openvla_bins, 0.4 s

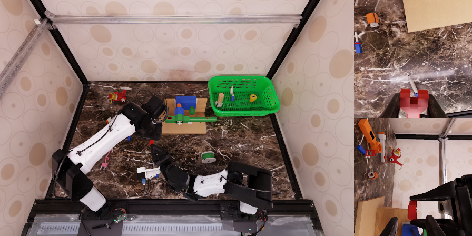R -97 132 791, -57 -67 48, -3 -56 -83, 33. L -105 75 816, 9 33 94, 99 11 -13, 31. Camera 912, 0 -53 -85

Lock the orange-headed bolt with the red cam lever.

124 122 133 128 128 129 96 128 128 128 128 128 128 0
